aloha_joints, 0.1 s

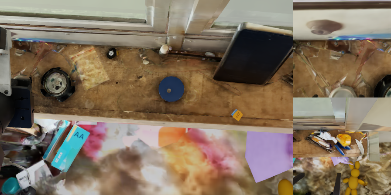R joints -13 77 98 -84 -6 -11, 271 -275 319, 47 0 -88, -1 -100 -1, 93. L joints 20 91 37 -5 11 17, 331 314 29, 55 -1 -84, -1 -100 0, 42. Camera 238 105 726, 12 0 -99, 7 -100 1
[0.342, 1.584, 0.642, -0.081, 0.187, 0.295, 0.45, -0.231, 1.337, 1.711, -1.472, -0.107, -0.194, 1.00]

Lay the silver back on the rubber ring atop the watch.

[0.336, 1.607, 0.610, -0.036, 0.184, 0.290, 0.44, -0.231, 1.337, 1.711, -1.472, -0.107, -0.194, 1.00]
